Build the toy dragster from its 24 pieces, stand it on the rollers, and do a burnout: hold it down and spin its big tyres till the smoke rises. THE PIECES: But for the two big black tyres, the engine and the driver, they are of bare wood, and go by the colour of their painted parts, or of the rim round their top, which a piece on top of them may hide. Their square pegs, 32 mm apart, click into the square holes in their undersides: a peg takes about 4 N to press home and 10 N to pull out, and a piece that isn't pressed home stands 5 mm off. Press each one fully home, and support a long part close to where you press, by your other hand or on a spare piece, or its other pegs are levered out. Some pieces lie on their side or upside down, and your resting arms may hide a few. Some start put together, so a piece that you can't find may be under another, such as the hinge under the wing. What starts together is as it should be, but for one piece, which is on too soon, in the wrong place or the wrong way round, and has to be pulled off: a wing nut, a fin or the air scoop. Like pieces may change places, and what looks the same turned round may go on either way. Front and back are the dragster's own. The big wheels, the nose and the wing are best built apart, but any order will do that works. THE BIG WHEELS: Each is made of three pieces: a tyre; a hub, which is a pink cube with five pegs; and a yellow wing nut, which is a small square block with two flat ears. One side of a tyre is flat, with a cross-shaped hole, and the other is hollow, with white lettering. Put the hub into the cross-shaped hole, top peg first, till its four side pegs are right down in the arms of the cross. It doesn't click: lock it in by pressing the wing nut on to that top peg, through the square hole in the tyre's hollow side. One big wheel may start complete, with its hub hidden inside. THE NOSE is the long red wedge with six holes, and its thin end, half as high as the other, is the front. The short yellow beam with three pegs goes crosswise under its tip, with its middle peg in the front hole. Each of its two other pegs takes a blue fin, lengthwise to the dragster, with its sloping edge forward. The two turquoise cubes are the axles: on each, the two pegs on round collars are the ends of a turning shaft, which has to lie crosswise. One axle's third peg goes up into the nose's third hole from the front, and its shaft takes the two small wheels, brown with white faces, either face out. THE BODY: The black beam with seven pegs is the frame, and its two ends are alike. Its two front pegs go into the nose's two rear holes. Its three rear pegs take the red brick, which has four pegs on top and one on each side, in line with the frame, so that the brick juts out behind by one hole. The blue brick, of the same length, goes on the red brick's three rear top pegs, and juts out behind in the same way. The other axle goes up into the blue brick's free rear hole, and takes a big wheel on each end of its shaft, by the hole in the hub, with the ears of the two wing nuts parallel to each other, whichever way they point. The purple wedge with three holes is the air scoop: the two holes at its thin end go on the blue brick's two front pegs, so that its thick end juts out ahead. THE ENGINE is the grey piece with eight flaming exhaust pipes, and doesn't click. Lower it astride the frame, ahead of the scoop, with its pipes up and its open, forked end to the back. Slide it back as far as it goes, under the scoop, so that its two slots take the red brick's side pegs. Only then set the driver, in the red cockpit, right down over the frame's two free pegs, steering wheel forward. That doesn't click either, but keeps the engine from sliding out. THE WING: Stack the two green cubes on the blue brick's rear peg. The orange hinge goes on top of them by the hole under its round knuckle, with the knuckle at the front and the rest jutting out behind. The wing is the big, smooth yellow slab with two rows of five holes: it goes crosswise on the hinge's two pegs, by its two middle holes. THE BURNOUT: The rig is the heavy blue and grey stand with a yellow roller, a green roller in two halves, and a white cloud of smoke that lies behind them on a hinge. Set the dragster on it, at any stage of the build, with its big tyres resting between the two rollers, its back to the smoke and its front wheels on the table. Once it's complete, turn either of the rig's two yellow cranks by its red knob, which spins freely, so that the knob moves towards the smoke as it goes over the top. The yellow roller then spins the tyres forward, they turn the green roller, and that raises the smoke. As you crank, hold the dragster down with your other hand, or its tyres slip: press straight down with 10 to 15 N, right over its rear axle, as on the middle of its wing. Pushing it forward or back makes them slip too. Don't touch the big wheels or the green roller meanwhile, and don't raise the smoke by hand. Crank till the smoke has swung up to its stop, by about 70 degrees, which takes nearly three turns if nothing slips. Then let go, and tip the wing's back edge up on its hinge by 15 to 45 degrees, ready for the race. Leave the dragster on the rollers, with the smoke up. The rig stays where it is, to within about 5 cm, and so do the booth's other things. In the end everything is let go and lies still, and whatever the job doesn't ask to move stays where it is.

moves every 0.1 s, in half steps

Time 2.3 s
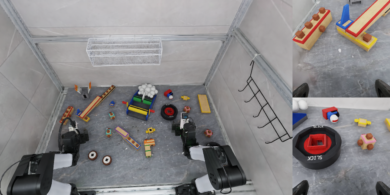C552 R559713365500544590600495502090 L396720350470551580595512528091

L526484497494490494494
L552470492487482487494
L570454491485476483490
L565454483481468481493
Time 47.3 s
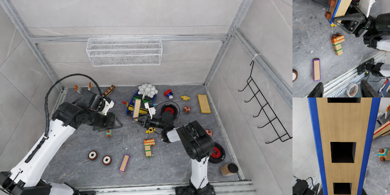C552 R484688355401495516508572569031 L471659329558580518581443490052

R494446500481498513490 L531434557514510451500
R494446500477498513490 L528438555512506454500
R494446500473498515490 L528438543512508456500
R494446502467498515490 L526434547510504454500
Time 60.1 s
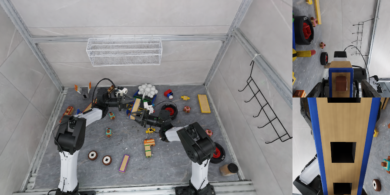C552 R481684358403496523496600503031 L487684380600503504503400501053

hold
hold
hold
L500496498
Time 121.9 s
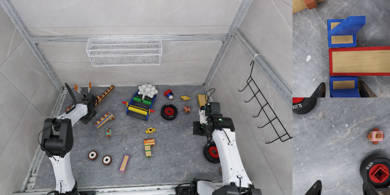C552 R574686336504594533600500491055 L403725374462590521550501586045

L525428487502500502500
L531404489506500502500
L524410495510498502500
L514430499510498502500
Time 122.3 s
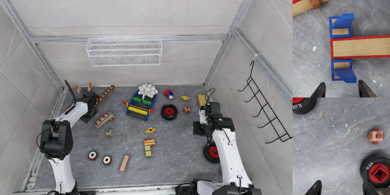C552 R574686336504594533600500491055 L407717373463590521552501586045

L500460498506496502500
L496476498504496504500
L498476502506496504500
L498476506508496502500
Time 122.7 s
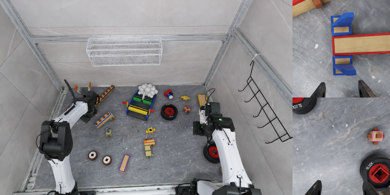C552 R574686336504594533600500491055 L407716372463591520551502586045

L496476506508496502500
L496476506508496502500
L498476506508498504500
L500476506508498504500
L498476506508498504500
L496476506508496504500
L496476506508496504500
L496476506508496504500
R502512496494488506500 L496476506508498504500
R504524492488476509500 L496476506506498504500
R519530485482464505500 L496476506506498502500
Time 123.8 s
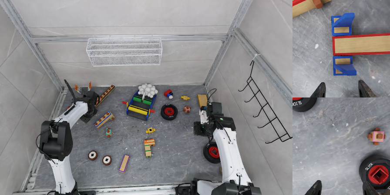C552 R576688336501595531600501495055 L407716372463591520551502586045

R529530479480456501500 L496476506506498502500
R535524476482450497500 L496476508508498502500
R537520476484446495500 L498476508508498502500
R541518476484444493500 L498476508508498502500
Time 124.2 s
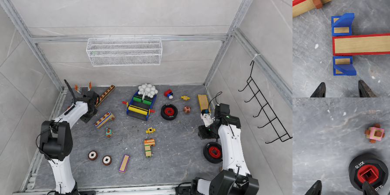C552 R583693333498598521599499514055 L407716372463591520551502586045

R545518476482444491500 L498476506506498502500
R551518472478444489500 L498476506506498502500
R556522466475446485500 L498476506508498502500
R556524464475446485500 L498476508508498502500
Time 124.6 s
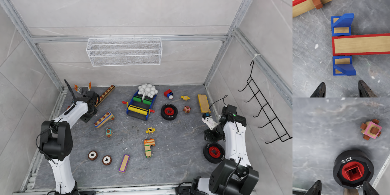C552 R592697330499599511593497536055 L407716372463591520551502586045

R552524462472446489500 L498478506508498502500
R546522462474448491500 L498478506506498504500
R542522462476450493500 L498478506506498504500
R532516463478456493500 L496478506506498502500
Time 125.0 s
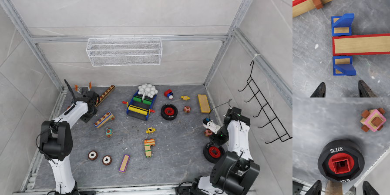C552 R600700326503600502583496556055 L407716372463591520551502586045

R526516465480462495500 L496478506506498502500
R517522469482470497500 L496478506508498502500
R513526471482476499500 L498478506508498502500
R507524474484484501500 L498478506506498502500
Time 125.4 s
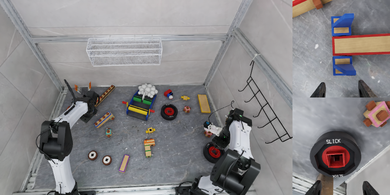C552 R604702324507600499574496567055 L407716372463591520551502586045

R501526476486490503500 L498478504506498502500
R499528476488494503500 L498478506506498502500
R497530476490496504500 L498478506506498502500
R495526478490496504500 L498478506506498502500
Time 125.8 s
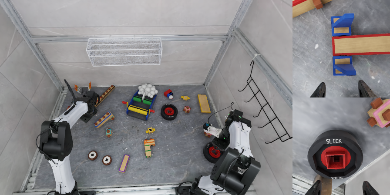C552 R604704324507600498572497569055 L407716372463591520551502586045

R495524480490496504500 L498478508508498502500
R497524482490498504500 L498478508508498502500
R495522480490498504500 L498478508508498502500
R493518480490498506500 L498478506506498502500
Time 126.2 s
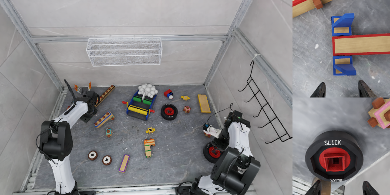C552 R604706324507600498572496569055 L407716372463591520551502586045

R493514480490498506500 L498478506506498502500
R493512480490498506500 L498478506506498502500
R493512478490498506500 L498478506506500504500
R493512478490498506500 L498478506506500504500
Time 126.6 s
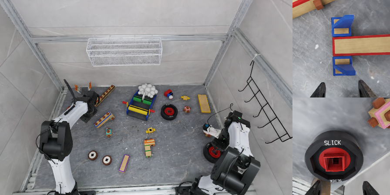C552 R605706324507600498572496570055 L407716372462590521550501586045

R493512478490500506500 L498480506506500502500
R493512480490500504500 L496484504
R493512480490500504500 L498486504
R493512480490500506500 L498488502
R491512478490500506500 L498490502
R491512478490498506500 L498490502
R491512478490498506500 L500490502
R491512478488500505500 L500490502
R491512478490500506500 L498490502
R491512478490500506500 L498490502
R491512478490500506500 L498490502
R491512478490500506500 L500490502
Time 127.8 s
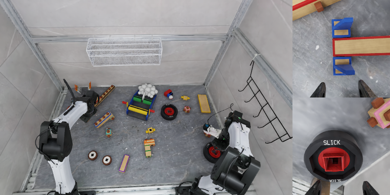C552 R605706324507600498572496570055 L407715372462590521550501586045

R491512478490500506500 L500490502
R493510480490500504500 L498492502
R493506484492498504500 L498494502
R494504490494498502500 L498494502
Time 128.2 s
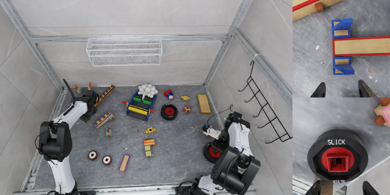C552 R604707322506600496572499569055 L407714372462590522550501586045

R496502492 L498494502
R496502492 L498494502
R496502492 L498494502
R496502492 L500494502
R496502494 L500494502
R496502494 L500494502
R498502496 L498494502
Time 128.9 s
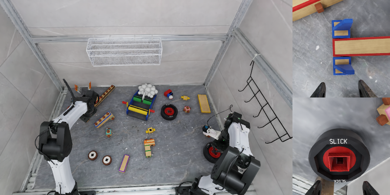C552 R604708321505600494572500570055 L407714372462590522550501586045

L498494502
L498496502
L500496502
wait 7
R500512498
R500522494502500496500
R502532494
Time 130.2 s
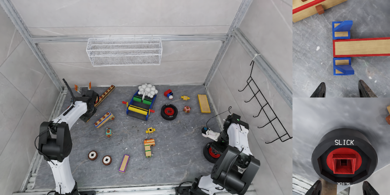C552 R603711319504600491571503570055 L407714372461590522550500586045

R508530500504500494500
R514518511508498494500
R515512515508500494500
R513514513508500494500
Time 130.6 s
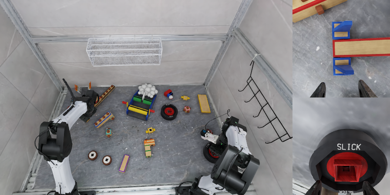C552 R603715318505600492571502570055 L407714372461590522550500586045

R510516510506500496500
R510516510504500496500
R510516510506500496500
R510514510506500496500
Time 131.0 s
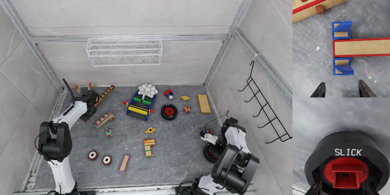C552 R603718318505600492571502570055 L407714372461590522550500586045

R508512508504500496500
R509506512506500496500
R510502510
R508500510
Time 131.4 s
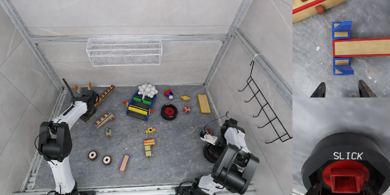C552 R603719318506600492571501571055 L407714372461590522550500586045

R506500508
R506500508
R506498508
R506498508
R506498508
R506498508
R506498508
R506498508
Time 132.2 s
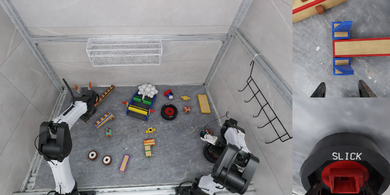C552 R604719319506600493571500571055 L407714372461590522550500586045

R506498508
R504498506
R502498504
hold
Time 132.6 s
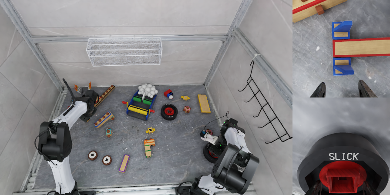C552 R604719319507600494571499571055 L407714372461590522550500586045

hold
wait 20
R502498500500500500460
R502498500500500500460
R500498500500500500462
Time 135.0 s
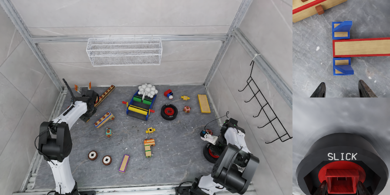C552 R604719319507600494571499571038 L407714372461590522550500586045

R500498500500500500462
R500498500500500500462
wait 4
R498462496
R496426492
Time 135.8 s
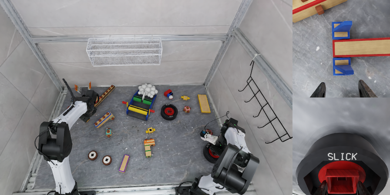C552 R604717319507600494571499571038 L407714372461589522550500586045

R494404498500496500490
R492404502498490500490
R489442512492476506490
R491474520486464507490
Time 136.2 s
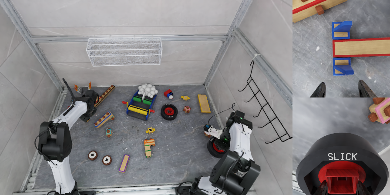C552 R605702323509600498568495574038 L407714372461589522550500586045

R494492534486454507490
R500496542488448507490
R504492546494446506490
R506486550496446506490
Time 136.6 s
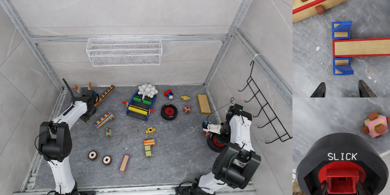C552 R606700330508600496549499587038 L407714372461589522550500586045

R504488550496446506490
R502492550496444506490
R504500544496450504490
R508504538498456504490
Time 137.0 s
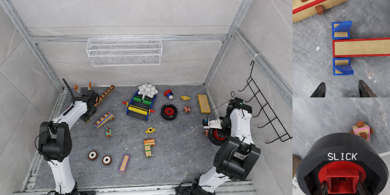C552 R608698338509600499527499596038 L407714372461589522550500586045

R510506535498464502490
R511508531498468502490
R507514524498474502490
R505522520498480502490
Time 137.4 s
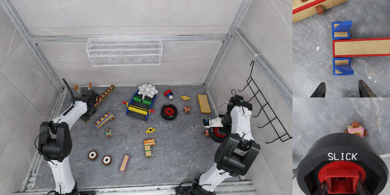C552 R610698342509600499515499599038 L407714372461589522550500586045

R503528514498486502490
R501530512498490502490
R500532510498492502490
R498536504498494504490
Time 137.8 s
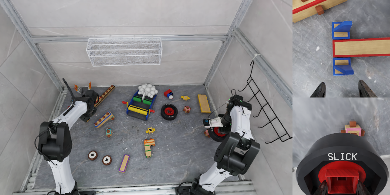C552 R611699343510599501511498599038 L407714372461589522550500586045

R496540500496496504490
R496538500496496504490
R496534502496496504490
R496530502496496504490
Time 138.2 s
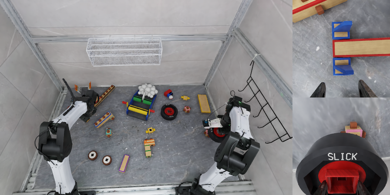C552 R611701343510599501511498599038 L407714372461589522550500586045

R496528500496496504490
R494526498494496504490
R494524498494496504490
R494524498494496504490
R494524498494496504490
R494524498494496504490
R494524498494496504490
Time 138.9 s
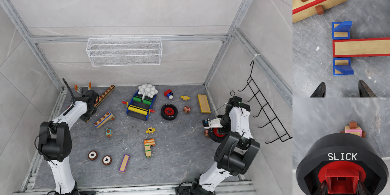C552 R611702344510599501511497599038 L407714372461589522550500586045

R494524498494496504490
R494520498496496504490
R496512498
R498504500
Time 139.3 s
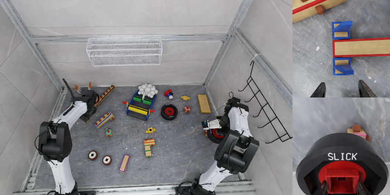C552 R611705343509600499509500600038 L407714372461589522550500586045

hold
hold
hold
hold
hold
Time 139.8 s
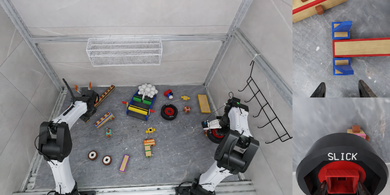C552 R611705343509600499509500600038 L407713372461589522550500586045

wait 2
R489496512500504500490
R481494525
R474496533
R476494537500502500490
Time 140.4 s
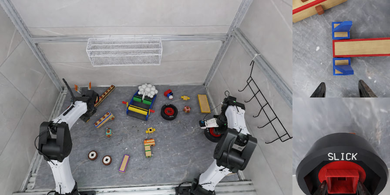C552 R607706346508600499507501600038 L407713372461589522550500586045

R489490528
R493490524
R493490522
R493490518
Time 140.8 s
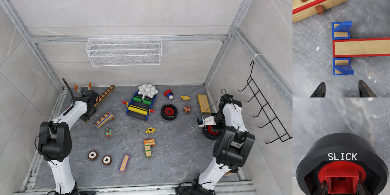C552 R605706349508600499506501600038 L407713372461589522550500586045

R495496514
R500498510
R502504508
R502508508
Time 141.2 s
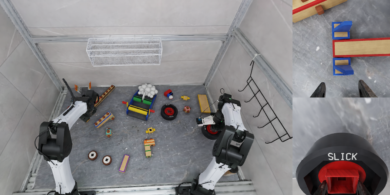C552 R605707350508600499507501600038 L407713372461589522550500586045

R502510508
R502512504
R500514502
R500514502
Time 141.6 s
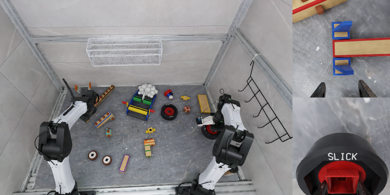C552 R605708351508600499507500600038 L407713372461589522550500586045

R500510502
R500506502
R500504502
R500504502
R500504502
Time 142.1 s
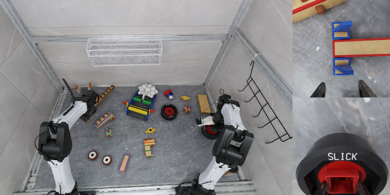C552 R605708351508600500507500600038 L407713372461589522550500586045

R500504502
hold
hold
hold
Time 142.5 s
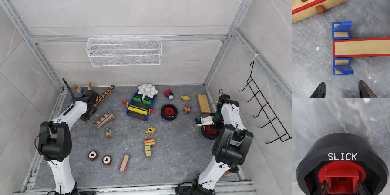C552 R604709351508600499509500600038 L407713372461589522550500586045

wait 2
R504500500
R506502498
R508504498
R508508496
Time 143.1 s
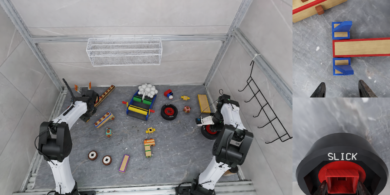C552 R605709351508600500509500600038 L407713372461589522550500586045

R506510496
R502512496
R502512496
R502512496
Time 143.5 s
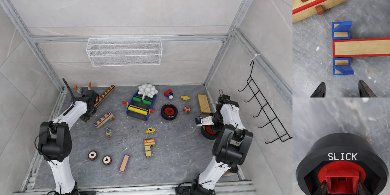C552 R605710351508600500509499600038 L407713372461589522550500586045

R502514496
R502518496
R502522496
R502526496
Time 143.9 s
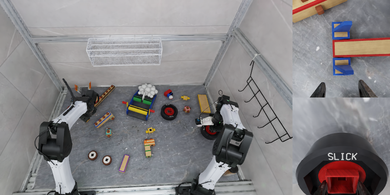C552 R605711351508600500509499600038 L407713372461589522550500586045

R500534494
R500538494
R502540494
R502546492
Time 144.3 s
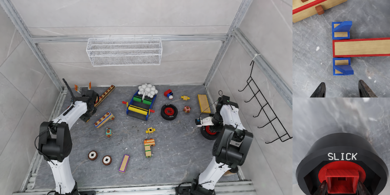C552 R605711351509600501509498600038 L407713372461589522550500586045

R502552492
R502556494
R502558494494500504490
R502558494492500504490
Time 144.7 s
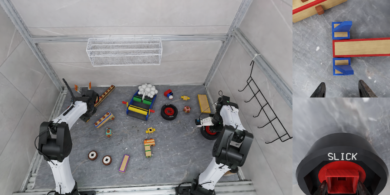C552 R605711351509600502509497600038 L407713372461589522550500586045

R502558494492498504490
R502558494492498504490
R502558494492498504490
R502558494492498504490
R500558494492498504490
R500558494492498504490
R500558494492498504490
R502558494492498504490
R502558494492498504490
R502558494492498504490
R500558494492498504490
R500558494492498504490
R500500500500500500490
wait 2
R504502502
R502494502
R500476500
R500468500
R500470500
R500474502
R500480500
